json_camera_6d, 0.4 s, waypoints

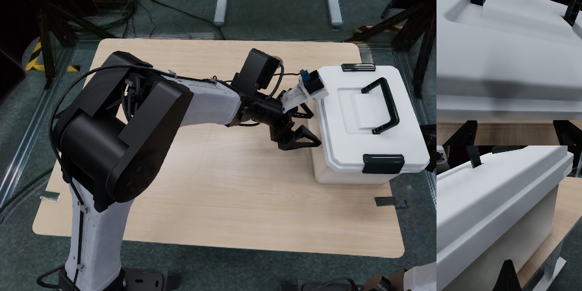R 390 -29 573, -73 -38 57, 68 -51 53, 0. L 206 -39 579, 91 30 29, -5 77 -64, 84. Camera 584, -4 -44 -90
{"right": {"position": [0.390, -0.029, 0.573], "rotation": [-0.088, -0.769, -0.633, 0.676, -0.513, 0.529], "gripper": 0.000}, "left": {"position": [0.206, -0.039, 0.579], "rotation": [0.418, -0.564, -0.712, -0.052, 0.768, -0.639], "gripper": 0.084}}

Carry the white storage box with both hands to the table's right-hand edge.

{"right": {"position": [0.402, -0.029, 0.572], "rotation": [-0.106, -0.754, -0.648, 0.679, -0.531, 0.507], "gripper": 0.000}, "left": {"position": [0.201, -0.040, 0.585], "rotation": [0.390, -0.540, -0.746, -0.067, 0.791, -0.608], "gripper": 0.085}}
